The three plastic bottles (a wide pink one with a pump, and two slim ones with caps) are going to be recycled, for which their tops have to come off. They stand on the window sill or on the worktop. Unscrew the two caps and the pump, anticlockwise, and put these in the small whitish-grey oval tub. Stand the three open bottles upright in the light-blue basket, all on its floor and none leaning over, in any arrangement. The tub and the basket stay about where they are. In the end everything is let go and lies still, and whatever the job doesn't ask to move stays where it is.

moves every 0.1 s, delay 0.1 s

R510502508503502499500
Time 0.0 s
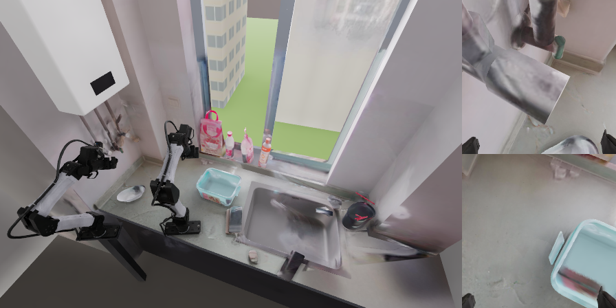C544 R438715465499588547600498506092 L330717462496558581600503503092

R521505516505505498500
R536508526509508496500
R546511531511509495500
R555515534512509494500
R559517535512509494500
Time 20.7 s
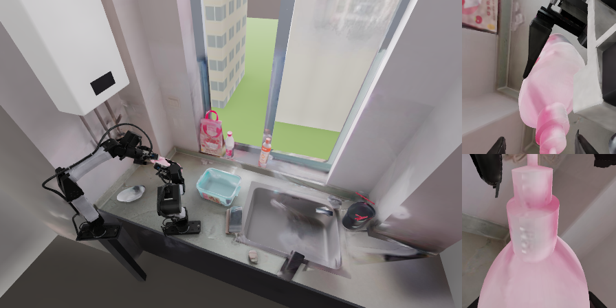C544 R395741474435502576560440553071 L389722467542578546481557420051

R500491502 L497518503497497503500
R500491502 L496515502497497503500
R499491502 L496515502497497503500
R499491502 L496515502498497503460
R499492502 L496515502497497503460
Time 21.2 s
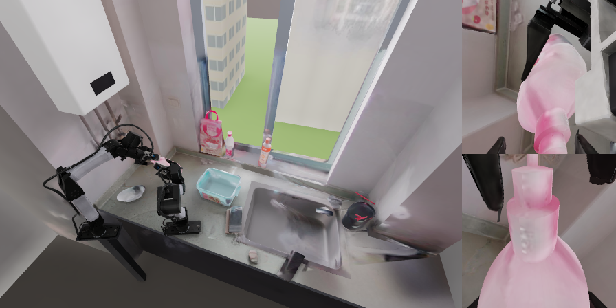C544 R395741474435502576560440553071 L390723467542579545481556419040

R499492501 L496514503498497503472
R497493499 L496512504499496502481
R497493499 L495512504499496502481
R497493499502498500490 L495512504498496502481
R497493499502498500490 L493512506489479492490
R497493499 L491511508481462483490
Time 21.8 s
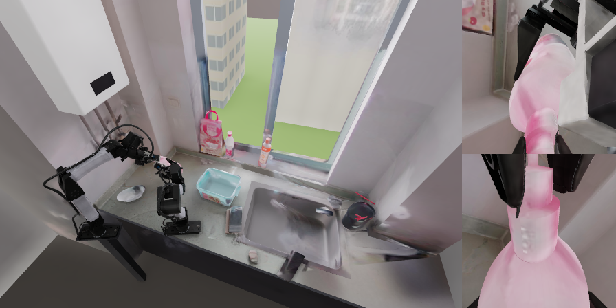C544 R396741475436502577561441552071 L390724467542579544482555419020

R497493499 L492511507473448474490
R497493499 L493510506469441470490
R498492500 L493510505467437467490
R498492500 L493509504467436466490
R498492500 L494509504466436466490
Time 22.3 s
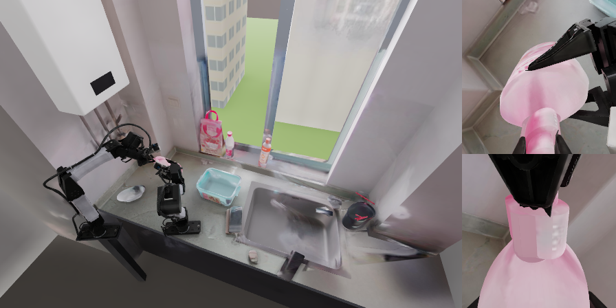C544 R395741474435502576560440553071 L390723467541579545545526414020

R499492501 L494509503466436465490
R499492501 L495508502466436465490
R499492501 L495508501465437465490
R499492501 L496507500465437464490
R498491500 L496508499465437464490
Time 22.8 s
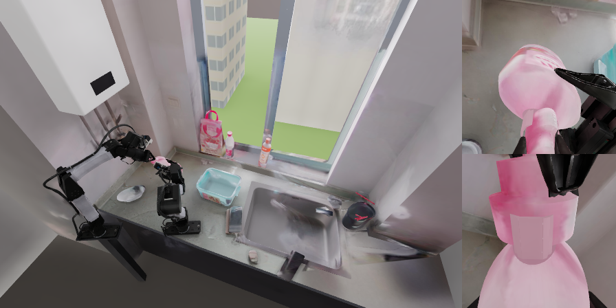C544 R396741475436503577561440553071 L390722469540579547591472470020

R497490499503498501490 L497507498465437464490
R496491498503497501490 L497506497465437464490
R496491498503497501490 L496504496465438463490
R496491498503497500490 L496502496466438463490
R496492498502497500490 L494495492475455473490
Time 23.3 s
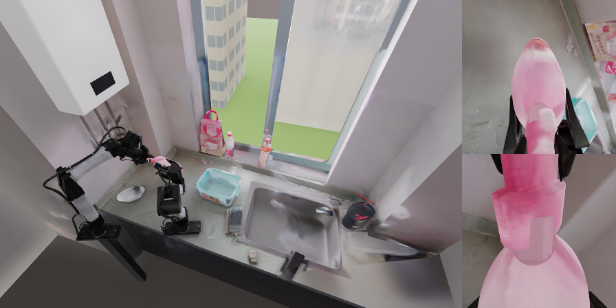C544 R396741475437503577561441552071 L388721471538580547563441550019

R496491499503497500490 L492487489484471482490
R497492499502498500490 L488479485491485490490
R499496500 L485474483495492494490
L488478486498495495490
R504503503499503500490 L491484491499497496490
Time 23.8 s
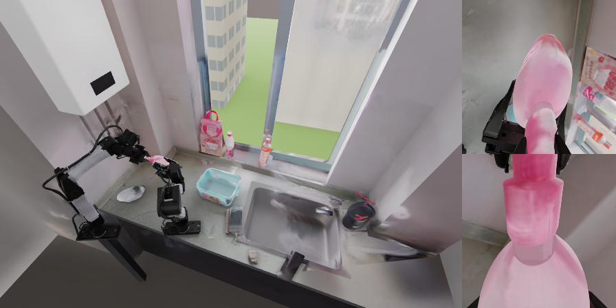C544 R394738473432500573558439554071 L385717468536582545534443575019

R505506504498504500490 L494490494500498497490
R505507504498504500490 L495492495500498497490
R506507505498504500490 L495493495
R506508505497504500490 L494493495
R506510505497504500490 L494493495
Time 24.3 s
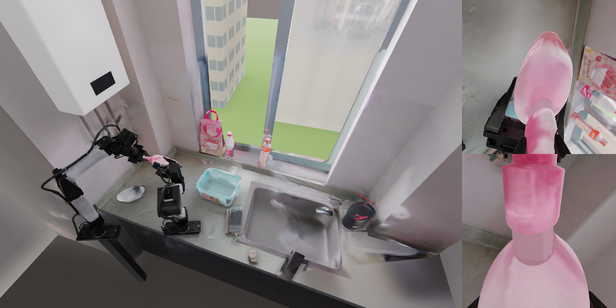C544 R393736473431498573558438553071 L384716467537581545532443576019

R506510505496505500490 L494493496
R506510505496505499490 L494493496
R506511505496505499490 L494493496
R506510505496505500490 L494493496
R506510505496505500490 L494493495
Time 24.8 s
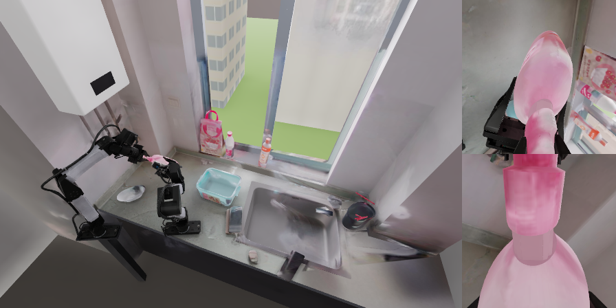C544 R393736473431498572558438553070 L384716467537581545532443576019

R506510505497505499490 L495494495
R506510505497505499490 L497496496
R506510505497504499490 L498500498
R506510505497504499490 L497501500
R506510505497504499490 L496501500
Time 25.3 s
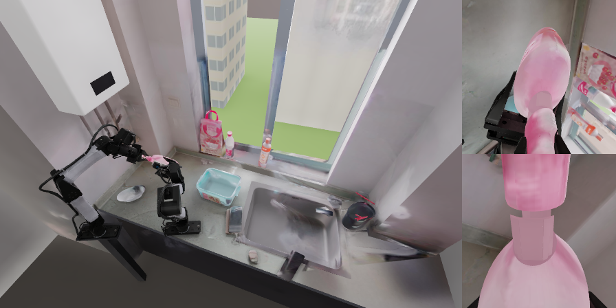C544 R393736473431498573558438553070 L384714466539580545531442576019

R506510505497505499490 L497501500
R506510505497505499490 L497501500
R506510505497505499490 L497501500
R506510505497505499490 L497501500
R506510505497504499490 L497501500
R505510504497504499490 L497501500
R505510504497504499490 L496501500
R505510504497504499490 L497501500
R517506503496506501490 L489498492498498503490
R529503502494508503490 L481496483496497506490
R546496500493511506490 L472510477493495511490
R558490499492514508490 L467524476493492514490
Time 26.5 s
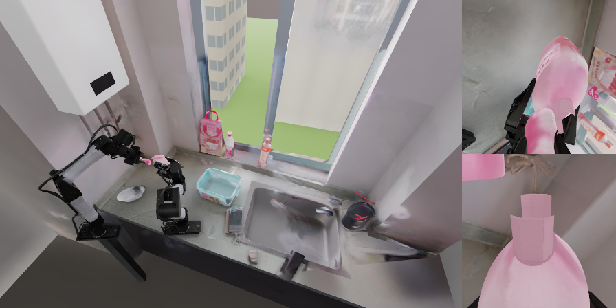C544 R398736473434499575561441553070 L380716461534585540533449580019

R565486496491516511490 L460545476491491520490
R567483494490515513490 L455561475488490525490
R566476492491515514490 L449565480487489527490
R565472490492514514490 L444562483488489528490
R564474486492515515490 L440555491489490526490
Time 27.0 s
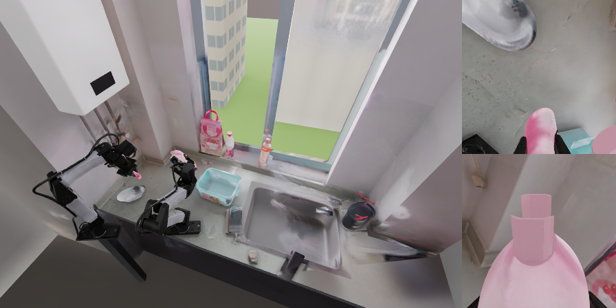C544 R426726472457499590580453538070 L365735450508596526535473590019

R564479483490515517490 L437550498489490524490
R561492481489516519490 L442543504491492522490
R559502481488515519490 L450539505490496520490
R550512483489513519490 L460534506491499517490
R545518486490511518490 L467531506491501515490
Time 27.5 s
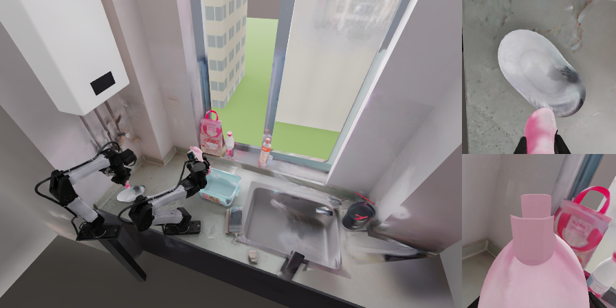C544 R452715465482500598593468517070 L345752448482598511527494596019

R535522490491509517490 L477521504494502512490
R529525493491507517490 L484514502496503509490
R518521496493504514490 L488510501497502507490
R511517498495501511490 L489510501497502506490
R506514499496500510490 L489510501497501506490
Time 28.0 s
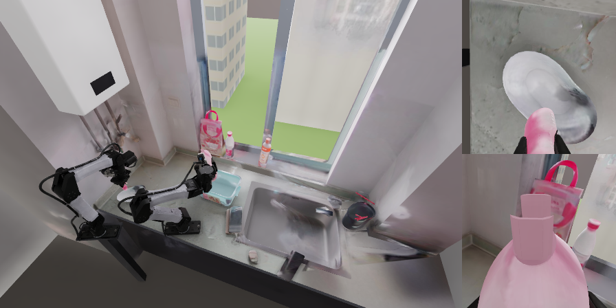C544 R463718461493505600597479508070 L340756449476597507527500596019

R506514500496500510490 L490510500497501506490
R506515500496500510490 L490509500497501506490
R506515500496501510490 L490509500498501506490
R506515500496501510490 L490510501498501506490
R506515500496501509490 L490509500497501506490
R506515500496501509490 L490509500497501506490
R506515500496501509490 L490509500497501506490
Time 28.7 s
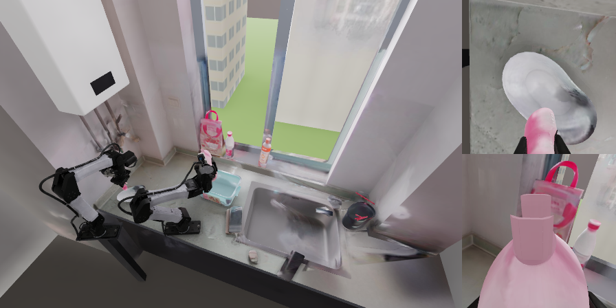C544 R463718461493505600597479508070 L340756450476597507527499596019

R507515500496501510490 L491509501498501506490
R506515500496501510490 L490509501498501506490
R506514500497501509490 L490509500497501506490
R504513500497500508490 L490509500497501506490
R504513500497500508490 L491509500497501506490
R504513500497500508490 L491509500497501506490
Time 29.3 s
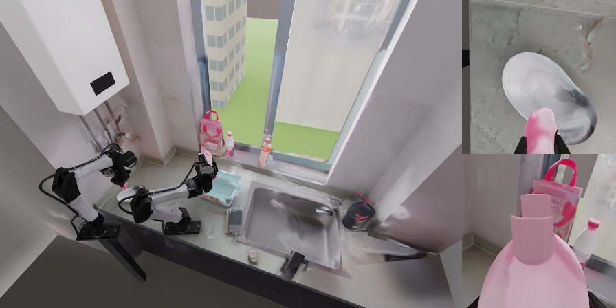C544 R464718461493505600598481508070 L340756450476597507527499596019

R504513499497500507490 L490509500497501506490
R504513499497500507490 L491509500497501506490
R504513499497500507490 L491509500497501506490
R504513500497500507490 L491509501498501506490
R504513500497500507490 L491509501498501506490
R503512500497501506490 L490509500497501506490
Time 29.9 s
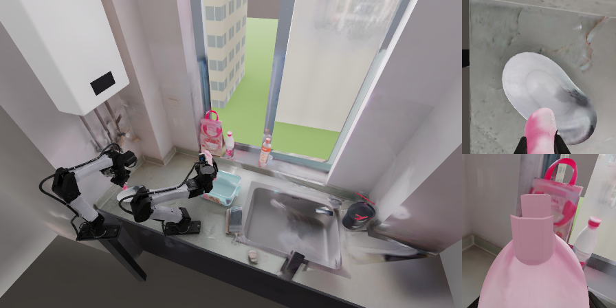C544 R464719461493505600598482508070 L340756450476597508527499596019

R502510499497501506490 L491509500497501506490
R502510499497501506490 L491509500497501506490
R502509499498501505490 L491509500497501506490
R502507500498500504490 L491509500497501506490
R502508500498501504490 L491509500497501506490
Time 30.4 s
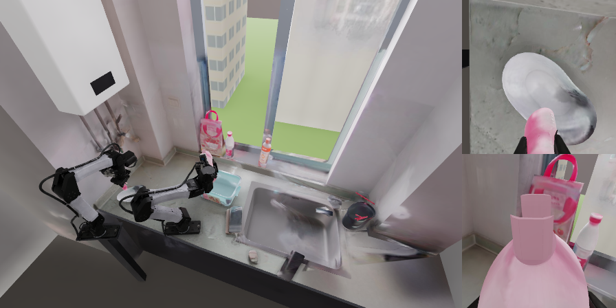C544 R464719461493506600598484508070 L340757450475597507527500596019

R502507500498501504490 L492508500498501505490
R502507500498501504490 L494504501499501503490
R502507500498501504490 L496501501
R502507500498501504490 L497501501
R502507500498501504490 L498501500
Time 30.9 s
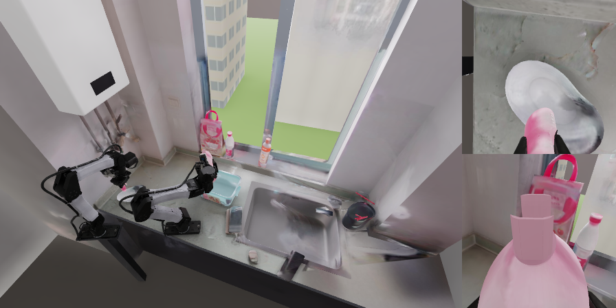C544 R464719461493506600598484508070 L338758450471596506528503596019

R502507500498501504490
R502506500499500503490
R502506500
R502505500
R501504499
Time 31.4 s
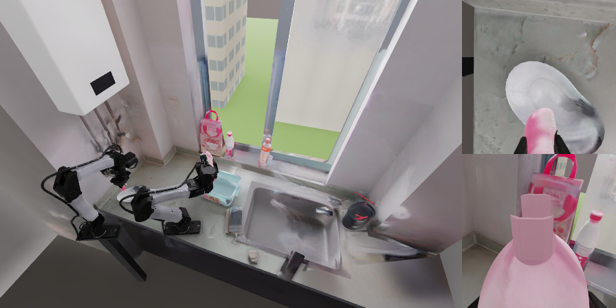C544 R464720461493507599599485508070 L338758449471596505528503596019

R500504499
R500504499
R500504499
R500504500
R500516500 L500515502500498499490
R501528500 L500530503500496499490
R500549500498500504490 L499541500498495499490
R499570499496500508490 L500544497497495500490
R498578498495500509490 L500538495497496500490
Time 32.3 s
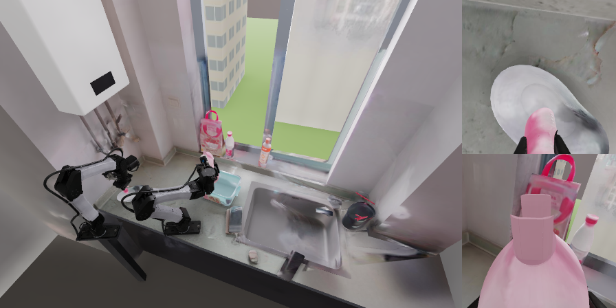C544 R466724462493504600598479507070 L337769451472596507527501596019

R496576498496500509490 L501532495498497499490
R494567496496500509490 L501522496499497499490
R491562495495500510490 L501515496498497499490
R489554493494501511490 L502508497498497499490
R488548492494501511490 L502504498499498499490
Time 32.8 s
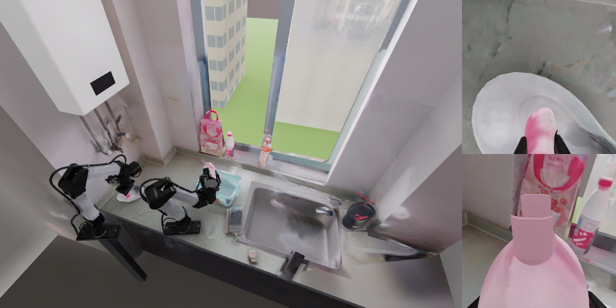C544 R467747462493505600598483507070 L337779451471595505526503597019

R487541492494501510490 L503503498500498498514
R486536492494501510490 L503502498500498498509
R485531491494501509490 L503501498499498498506
R484527491495501509490 L503500499499498498500
R485526491495501509490 L503488499
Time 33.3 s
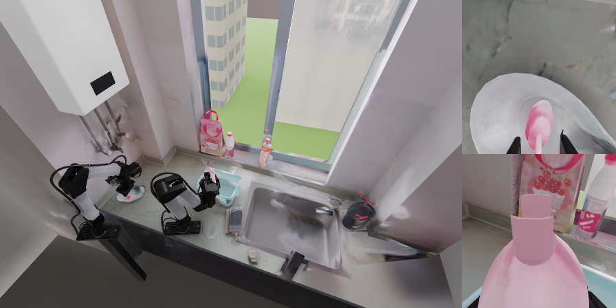C544 R466754461494507600599487507070 L337780451471595505526503597027

R486526491494501510490 L503475499
R486525491494501510490 L505459502501498498500
R486525491494501510490 L509446508504498496500
R486525492494501510490 L510445509506498495500
R486525492494501510490 L509450508506498495500
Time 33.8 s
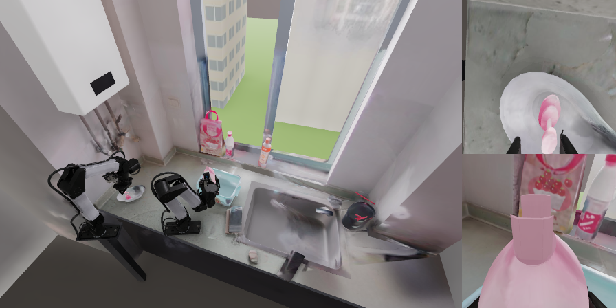C544 R466755461494507600599486507070 L336770449468595500525508596027

R486525491494501510490 L507467506505498495500
R486525491494501510490 L507480505505498495500
R486525492494501510490 L506488502504498496500
R486525492494501510490 L505489501503498496500
R486525491494501510490 L505489501503498496500
R486525491494501510490 L505489501503498496500
R486525492494501510490 L505489501503498496500
R486525492494501510490 L505489501503498496500
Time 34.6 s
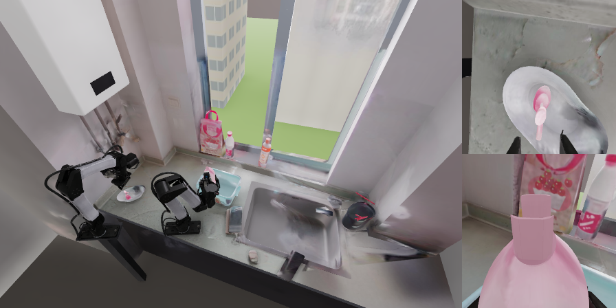C544 R466755461494507600599486507070 L337762451469595502526506597027

R486525491494501510490 L505491502503498497500
R486525491494501510490 L504494501502498498500
R486525492494501510490 L502498500
R486525492494501511490 L502499499
R486525491494501511490 L502499499
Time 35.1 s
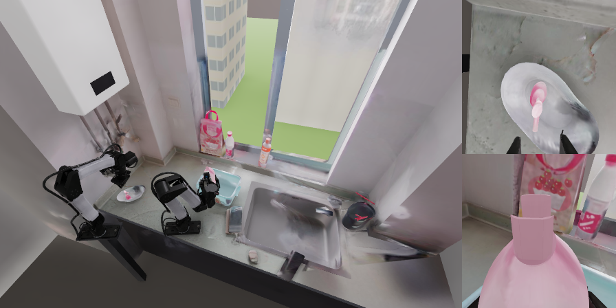C544 R466755461494507600599486507070 L337759451472596505524502597027

R486525491494501510490 L502499499
R486525492494501510490 L502499500
R486525492494501510490 L502499500
R486525491494501510490 L502499499
R486525491494501510490
R486525492494501510490
R486525492494501510490
R486525491494501510490
R486525491494501510490
R486525492494501510490
R486525492494501510490
R486525491494501511490
R489520493495501509514
R491515495496500507506
R495508498498500504513
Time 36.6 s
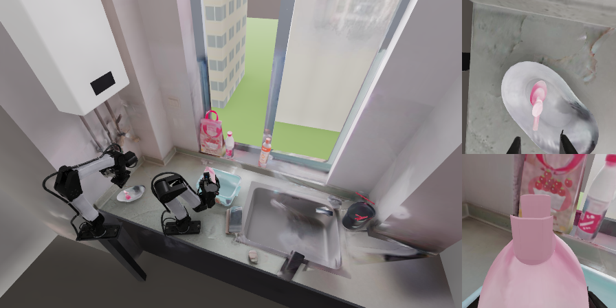C544 R466754461494507600599485507075 L337759451472596504523502597027

R500503500499500502506
R499509499498501504505
R497514497496502506500
R498515493495503508500
R499512489494503508500
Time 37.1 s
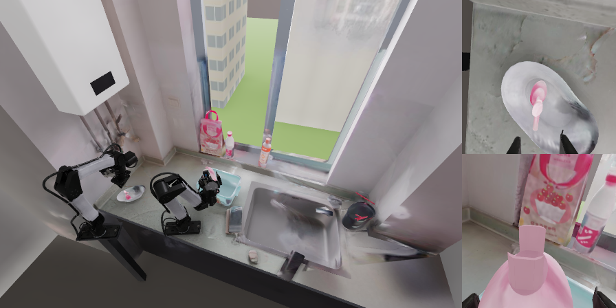C544 R466750462491503600597480510085 L337759451472596504523502597027

R500506484495504507500
R500501480495503505500
R499498478496502505500
R497495478497501503500
R493495479497500504500
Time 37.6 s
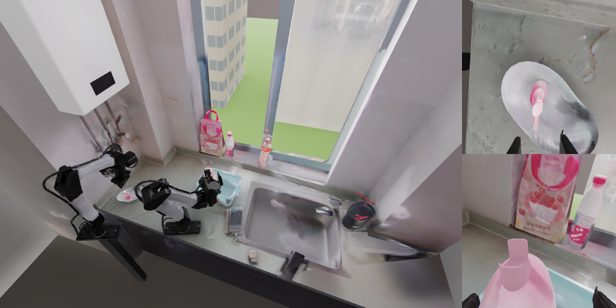C544 R469743456494506600598483507085 L337759451472596504523502597027

R491495481497499504500
R492492484498498503500
R494490487499498502500
R505486502497494504507
R516484515495491506507
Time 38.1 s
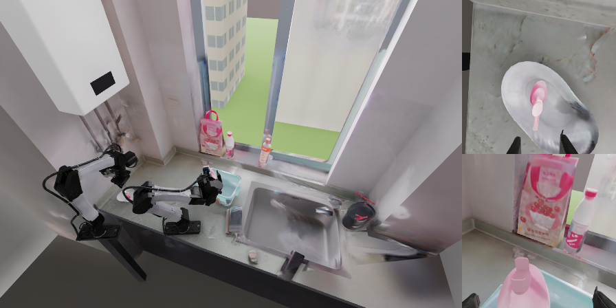C544 R468730450494508600599485507086 L337759451472596504523502597027

R529497536493488506500
R534517552491486508500
R533534561488487511500
R533541564486489511500
R529544564486490511500
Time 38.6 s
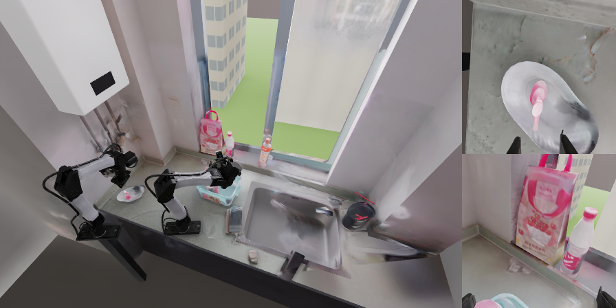C544 R483721468476512596596487526091 L337759451472596504523502597027

R528545565487490509500
R525543560488491509500
R524541555489491508500
R522539550491492507500
R521539549492493506500
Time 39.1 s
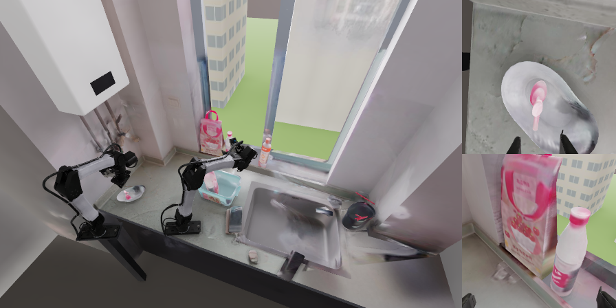C544 R498725494462519590591494540091 L337759451472596504523502597027

R516542545492494506500
R513545542492495507500
R508547534492496507500
R506548529491497508500
R502547522490498508500
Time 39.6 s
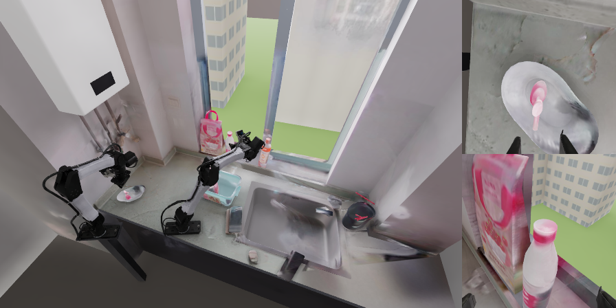C544 R508726511456519588588490547091 L337759451472596504523502597027

R500546518491499508500
R497545511490499509500
R495544507490500510500
R495544505490500510500
R494546504489500511500
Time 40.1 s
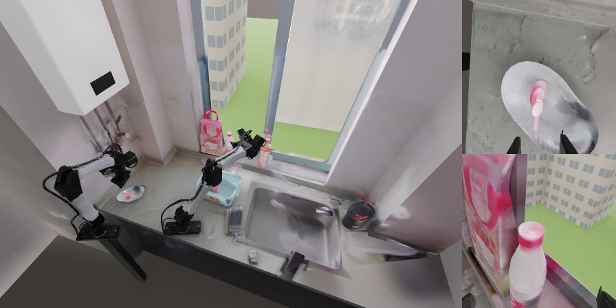C544 R510727515455519588587486547091 L337759451472596504523502597027

R492547503487500513500
R492547503487500512500
R493547503488500512500
R493546503488499512500
R493546503488499512500
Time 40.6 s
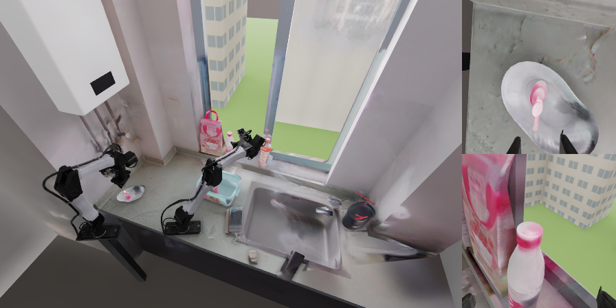C544 R510727516456519588587487547091 L337759451472596504523502597027

R493545504489499511500
R494545504490499510500
R494545504490499510500
R494545504490499510500
R494545504490499510500
R494545504490499510500
R494545504490499510500
R494542503490500510500
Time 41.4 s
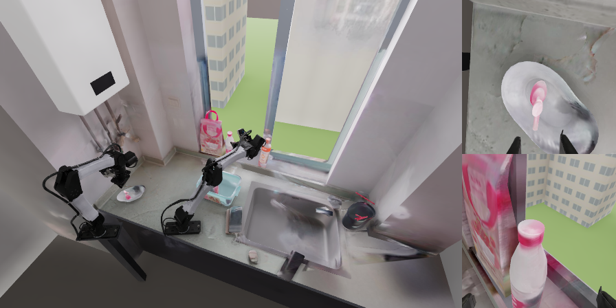C544 R510729516455520587587490548091 L337759451472596504523502597027

R496532502492500507500
R498517500496500504500
R499507499
R499504499
R499504499
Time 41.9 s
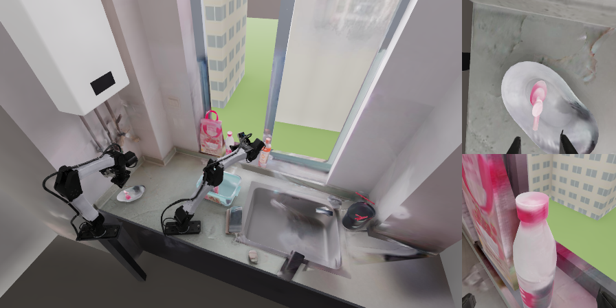C544 R508737516453522585588499548091 L337759451472596504523502597027

R499504499
R499504499
R499504499
R492511509502500504500
R484518520506500506500
R472520523505500514500
R465509521503499519500
R469499517500499522500
